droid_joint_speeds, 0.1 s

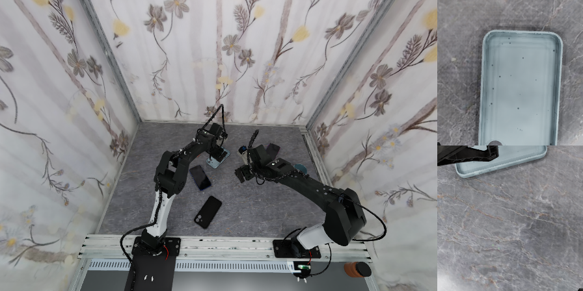R joints 35 88 64 -32 0 0, 325 -80 129, 45 31 -84, 57 -82 0, 95. L joints -26 128 105 -45 4 11, 462 61 59, 31 -21 -93, -62 -78 -3, 94. Camera -109 72 891, 60 -3 -80, 1 -100 4

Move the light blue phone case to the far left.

[0.00, 0.00, 0.00, 0.00, 0.00, 0.00, 0.00, 0.00, -0.02, -0.04, 0.03, 0.00, -0.03, 0.00]
